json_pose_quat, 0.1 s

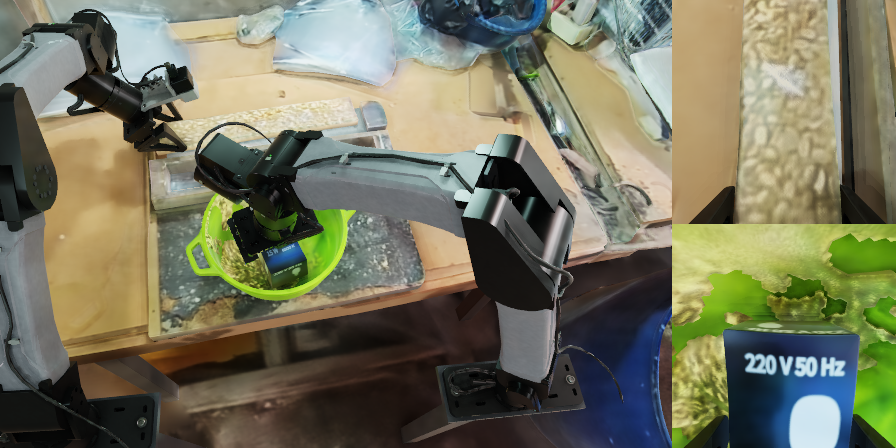R 245 29 79, 23 8 -97, 35 -94 1, 72. L 480 193 56, 6 -59 -80, -99 -13 2, 63. Camera -95 0 736, 47 -9 -88, -10 -99 5
{"right": {"position": [0.245, 0.029, 0.079], "rotation": [0.018, -0.976, -0.178, -0.121], "gripper": 0.072}, "left": {"position": [0.480, 0.193, 0.056], "rotation": [0.214, 0.718, -0.622, 0.228], "gripper": 0.063}}

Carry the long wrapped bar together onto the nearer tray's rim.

{"right": {"position": [0.247, 0.029, 0.122], "rotation": [0.014, -0.977, -0.177, -0.118]}, "left": {"position": [0.482, 0.194, 0.056], "rotation": [0.208, 0.718, -0.623, 0.229], "gripper": 0.048}}
